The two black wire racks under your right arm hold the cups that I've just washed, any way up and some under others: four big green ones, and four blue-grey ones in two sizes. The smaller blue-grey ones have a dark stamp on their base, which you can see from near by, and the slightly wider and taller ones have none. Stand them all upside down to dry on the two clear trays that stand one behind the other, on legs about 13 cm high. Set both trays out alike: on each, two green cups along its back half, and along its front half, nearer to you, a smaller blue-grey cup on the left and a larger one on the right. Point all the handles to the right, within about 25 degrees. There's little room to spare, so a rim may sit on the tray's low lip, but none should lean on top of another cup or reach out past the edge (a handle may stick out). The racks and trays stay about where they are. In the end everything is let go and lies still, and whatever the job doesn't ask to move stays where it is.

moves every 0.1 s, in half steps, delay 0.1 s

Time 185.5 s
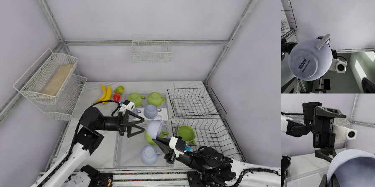C550 R514621295412490546547486587007 L505612304600497492496400498091

R520426492510510542494 L500500506503492497500
R527424497509510540494 L500500504503494497500
R531422503507510539494 L500502504503494497500
R532422505506510536494 L499502504503494497500
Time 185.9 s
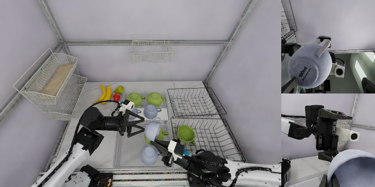C550 R512621293413485546548486586007 L505611304600496493496400498091

R530428505506508534494 L500502504501494498500
R528434504505506532494 L499500504501494498500
R528438504504506529494 L499500504501494496500
R528438504504506529494 L499500504501494496500
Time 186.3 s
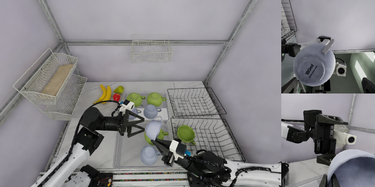C550 R513619293414482548550487585007 L505612304600496493496400498091

R529438502504506529494 L500500504
R527438502504506529494 L500500504
R527438502504504529494 L500500504
R527438502504504529494 L499500504
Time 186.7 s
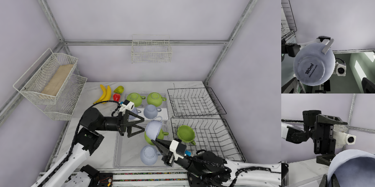C550 R513619293414481548551487585007 L505612304600496493496400498091

R526438503504504529494 L499500504
R526440503504506529494 L499502504
R528440504504506529494 L499502504
R527440502504504529494 L499502504
R528440504504504529494 L499500504
R529438502504504529494
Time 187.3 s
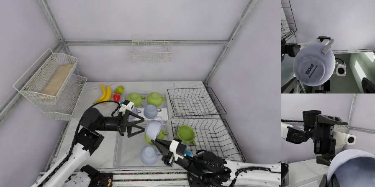C550 R513619293414481548551487585007 L505612304600496494495400498091

R527438502504504529494
R527438502504504529494
R527438502504504529494
R527438502504504529494
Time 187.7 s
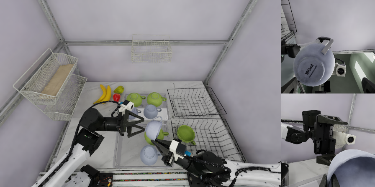C550 R513619293414481548551487585007 L505612305600495495495400497091

R529436502504504529494
R529436502504504529494
R527438502504504529494
R527438502504504529494
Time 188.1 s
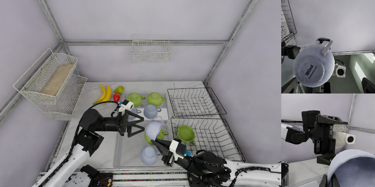C550 R513619293414481548551487585007 L505612305600495496494400497091

R527436502504504529494
R529438502504504529494
R527436502504504529494
R527438502504504529494
R527438502504504529494
R529436502504504529494
R529436502504504529494
R527438502504504529494
R527438502504504529494
R527438502504504529494
R527436502504504529494
R527438502504504529494
R527436502504504529494
R529436502504504529494
R529436502504504529494
R529438502504504529494
R527438502504504529494
R527436502504504529494
R527438502504504529494
R527436502504504529494
R527436502504504529494
R527438502504504529494
R527438502504504529494
R529436502504504529494
R529436502504504529494
R527438502504504529494
R527436502504504529494
R527436502504504529494
R529438502504504529494
R527436502504504529494
R527438502504504529494
R527438502504504529494
R529436502504504529494
R529438502504504529494 L506498500495502509500
R527436502504504529494 L510496502489504517500
R527436502504504529494 L515492501485506524500
R527438502504504529494 L516490504484506526500
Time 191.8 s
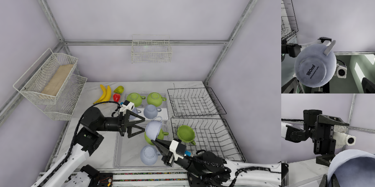C550 R513619293414481548551487585007 L506611305600498495498400500091

R529436502504504529494 L522504504481504527500
R527438502504504529494 L527516502479504527500
R527438502505504527494 L532518499484502520500
R525440501505504527494 L533516493488504515500
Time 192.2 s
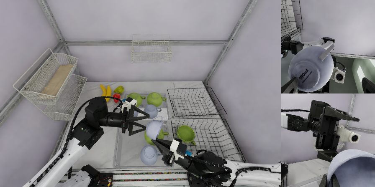C550 R513619293415481549551487585007 L508609306600508494508400505091

R523440500505502527494 L531514486490506509500
R522440498505502527494 L527510480489510507500
R519438494505500527494 L527506474490514505500
R518434492505498527494 L530506471490516503500
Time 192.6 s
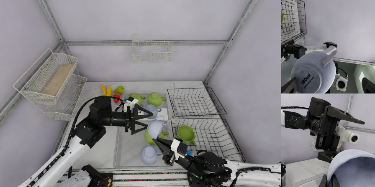C550 R514619295416481551554487583007 L511611309599513500513401507091

R518432492507496528494 L533506468490518503500
R517430489507494528494 L535506464490520503500
R513430488507494528494 L529506462489522502500
R511430483509490529494 L525504460489522502500
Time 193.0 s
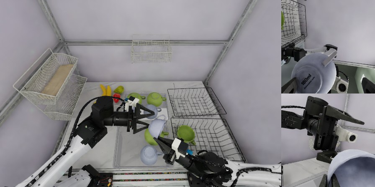C550 R516619296418481554557488582007 L513611310599513503513401507091

R509430482509490529494 L522504457489524502500
R509428482509490529494 L522504457489524502500
R509428482509488529494 L520504456487526501500
R509428482509488529494 L520504456487526501500
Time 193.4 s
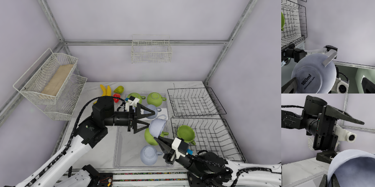C550 R516619296418481555557488581007 L513611310599514504513401506091

R509428482509488529494 L520504456487526501500
R508428479509488529494 L521504455487526501500
R508428479509488529494 L503502456487526501500
R508428479509488529494 L486500458487526501500
R508428479509488529494 L472498460487526501500
R511428483509490529494 L463496461489526502500
R517424489508494531494 L463490467492522499500
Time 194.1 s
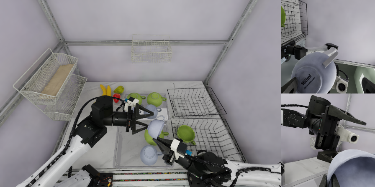C550 R514620295416482551554487583007 L511612309599515500514402510091

R521424495505498532494 L474484471496518499500
R525422496505500532494 L476480478501512496500
R524422498505502532494 L477478487503508497500
R526422499505502532494 L475478493503504497500
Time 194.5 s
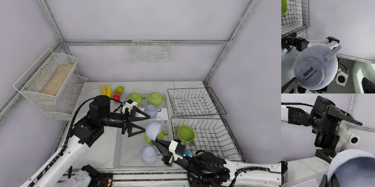C550 R513621294415483549551486585007 L508613306599515493516402513091

R526422499505502532494 L476478495503504497500
R526422499505502532494 L477478494505504498500
R526422499505502532494 L476478495505504498500
R526422499505502532494 L481478493505504498500
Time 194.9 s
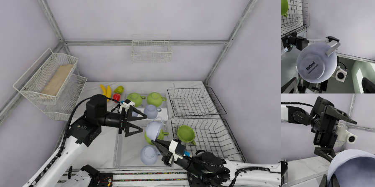C550 R513621294415483549551486585007 L505612306599515493516402513091

R524424498505502532494 L488480493505504498500
R524428498504502529494 L492480493503504497500
R523430500504502529494 L493480495503504497500
R523432500504502529494 L493480495503504497500
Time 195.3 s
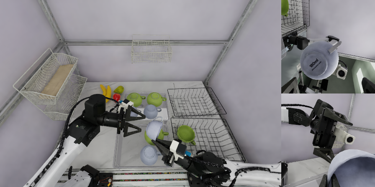C550 R513620294415481549552487585007 L504612306599515492516402513091

R523432500504502529494 L493480495
R522432499504502529494 L494480498
R522434499505502527494 L494480498
R522436499503502527494 L494480498
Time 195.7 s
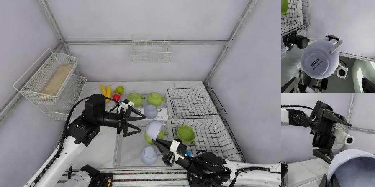C550 R513619294415480549552487585007 L504612305599515491516402513091

R522436499503502527494 L494480498
R522436499503502527494 L494482498
R522436499504502525494 L494482498
R523436502504502525494 L494482500
R523436502503504527494 L494482498
R522438499504502525494 L494482498
R522438499504502525494 L494482498
R523438502504504525494 L494482498
R521438501504502525494 L494482500
R521438501504502525494 L494484498
R521438501504502525494 L496490499
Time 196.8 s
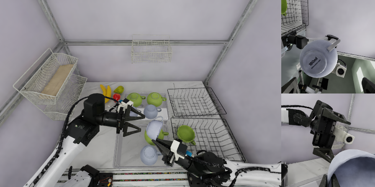C550 R513619293415480549552487585007 L503611305599514491515402512091

R522438499504502525494 L498496499
R522438499504502525494 L498496499
R520440499504502525494 L498496499
R519442501504502525494 L497496501
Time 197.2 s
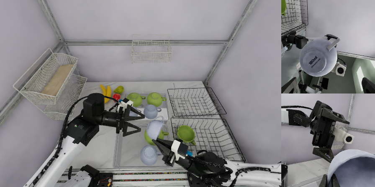C550 R514619293415480549552487585007 L503610305599514491515402511091

R517444500504502523494 L497496501
R517446500502502522494 L497496501
R517448500503502520494 L500496500
R517448500503502520494 L500496500
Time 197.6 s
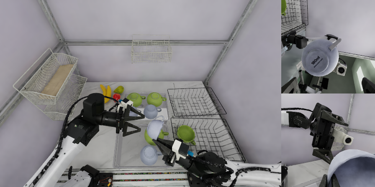C550 R514618293415478549552488585007 L503610305599514491515402511091

R516450502503502520494 L499496502
R517448500503502520494 L499496502
R517448500503502520494 L500496500
R517450500503502520494
R517448500503502520494
R517448500503502520494
R517448500503502520494
R517448500503502520494
R517450500503502520494
R516452502503502520494
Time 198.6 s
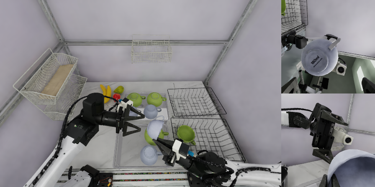C550 R514617293416478549552488585007 L503610305599514491514402511091

R513460500503502516494
R510470502502502511494
R508474501501502509494
R508476501501502509494
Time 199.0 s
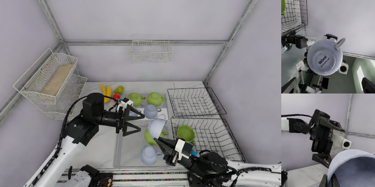C550 R515614293417474549553490584007 L503610305599513491514402511091

R508476501501502509494
R508480503501502509494
R508480503501502509494
R508480503501502509494 L519502501506498500500
R506480500501502509494 L537502499510498502500
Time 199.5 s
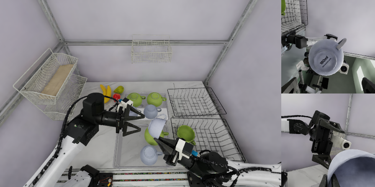C550 R515614293417473549553490584007 L503610305599513491514402511091

R506482502502502507494 L549504501513496500500
R506482502500502506494 L549506505510494502500
R508482503500502506494 L538504512508490501500
R506484502500502506494 L531506514506490500500
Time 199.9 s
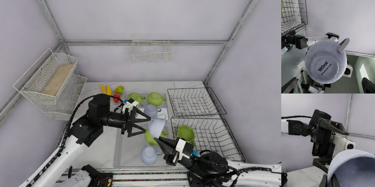C550 R515613293417473549553490584007 L509610303598515489516401507091

R506484502500502506494 L529504513504490500500
R506486502500502506494 L528504510504492500500
R506484502500502506494 L524504511503494499500
R506484502500502506494 L522504510503494499500
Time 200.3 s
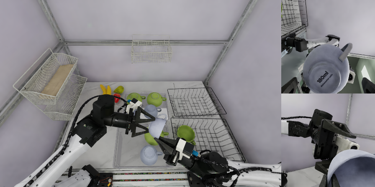C550 R515613293417472549553490584007 L513611304598516490516401505091

R506486502500502506494 L521504508503494497500
R506484502500502506494 L524502505503494497500
R505484504500502506494 L519502505503494499500
R505484504500502506494 L514506507503494499500
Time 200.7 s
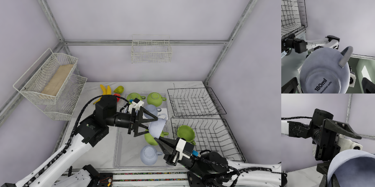C550 R515613293417472549553490584007 L515610304598515491516401505091

R506484502500502506494 L510506508
R506484502500502506494 L507504505
R506486502500502506494 L508504503
R506484502500502506494 L508504503
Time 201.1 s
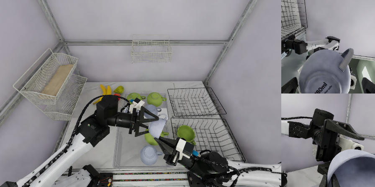C550 R515613293417472549553490584007 L516611304598516491516401505091

R506486502500502506494 L508504503
R506484502500502506494 L508506503
R505484504500502506494 L506504502
R505486504500502506494 L506506502
R506486502500502506494 L506506502
R504486501500502506494 L506506502
R504484501500502506494 L506506502
R506484502500502506494 L506506502
R506484502500502506494 L506506502
R506486502500502506494 L504504501
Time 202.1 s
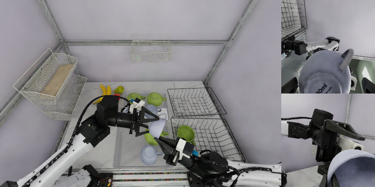C550 R515613293417472549553490584007 L517611305599515492516401504091

R506486502500502506494
R506486502500502506494
R506486502500502506494
R506486502500502506494
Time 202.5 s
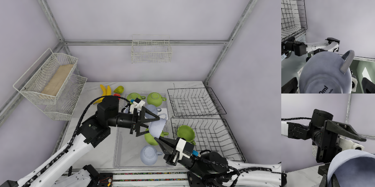C550 R515613294417472549553490584007 L517611305599515493515401504091

R504486501500500506494
R504486501
R502490501
R501492498
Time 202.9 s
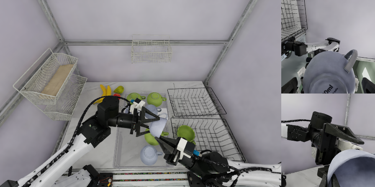C550 R516612294418471550554491584007 L517611305599515493515401504091

R501494498
R501496498
R501496498 L498500499500500500460
R501496498 L498500499500500500460
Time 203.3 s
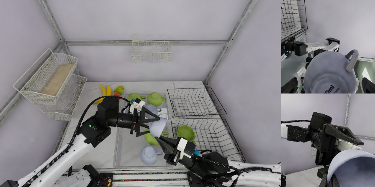C550 R516612294418471550554491584007 L517611305599515493515401504084

R501494498 L498500499500500500460
R500494500 L498500499500500500460
R501494498 L498500499500500500460
R500494500
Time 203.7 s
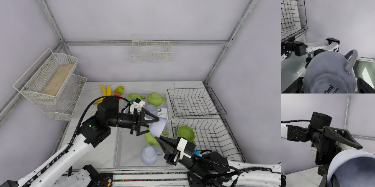C550 R516612294418471550554491584007 L517611305599515493515401504077

R501494498
R501494498501500503517
R501494498501500503517
R502496501499500502514
R497510501 L500494500
R493520502498500493500 L500492500
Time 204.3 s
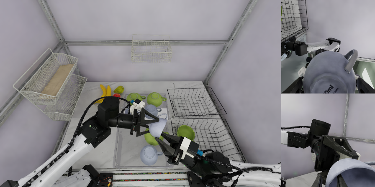C550 R517608294420467549554493584023 L517612305599516493516401505077

R493520502499500491500 L500492500
R512528490499500491500 L500492500
R534536478497500490500 L500492500
R548542475496500488500 L500494500
R547554481492502480500 L499496502
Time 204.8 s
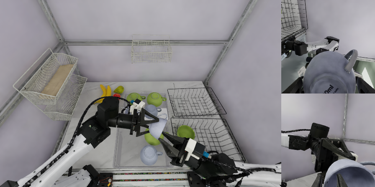C550 R522605291421463549554496584023 L517612304599515493516401505077

R530576505486506463507 L489508496510504512490
R513590518480508450507 L478520490520506522490
R512588532474508443500 L468526482529510532490
R520576537468508443500 L463532480534510536490
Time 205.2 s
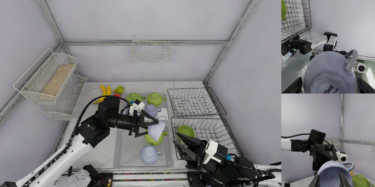C550 R533603290422464551555499584029 L515613303597521492522402500077

R528580545462508441500 L458546482534510540490
R527594542459504438500 L455556483533510544490
R527612538455500436500 L455560483532512546490
R525620531450496439500 L456558481533512549490
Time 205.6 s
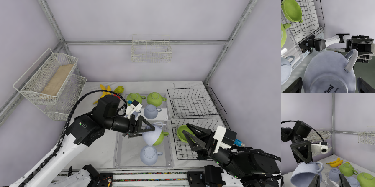C550 R542600298424481562563501577029 L510617300592539493538409482077

R522622521448492444500 L455556479534512547490
R518620515447488448500 L453554476534514547490
R512622513443486453500 L453552476532514546490
R514622509441484457500 L451546477535514545490
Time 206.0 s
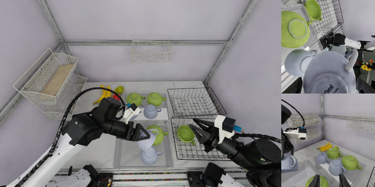C550 R551606306429504571571499571029 L504625297580559496555424466077

R519622507441482459500 L451542477535512545490
R528622506439484463500 L450538479535512543490
R530622505440484465500 L451534484536510541490
R529624502439484469500 L453532489534508540490
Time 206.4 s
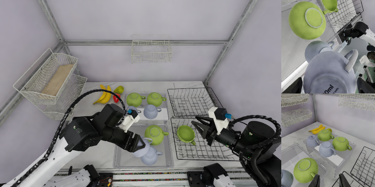C550 R559615313437530571575499566029 L498632293566575502566443451077

R520610492446484478500 L460524494527506531490
R523606489450488479500 L461526496525504531490
R529604491452492480500 L461526496524504532490
R533598493454496481500 L464528493522504532490
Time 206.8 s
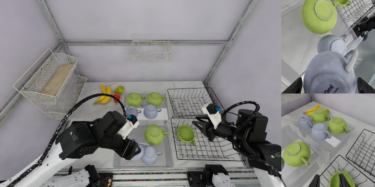C550 R564625318441549565574501567029 L494635291556582509570459442077

R535604498451500482500 L462532494522504532490
R539608498451502482500 L460536498522502532490
R544610497452504480500 L458538497522502534490
R544616495452506480500 L460542498520500533490
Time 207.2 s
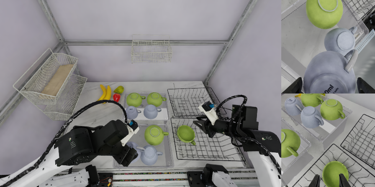C550 R571636323449564557575501566030 L490638288546587517570476433077

R543620493450506479500 L461544501520498531490
R545626489449508481500 L461546501519496530490
R533604480456506486500 L468532505515494523490
R533604480460506487500 L473536509510492519490
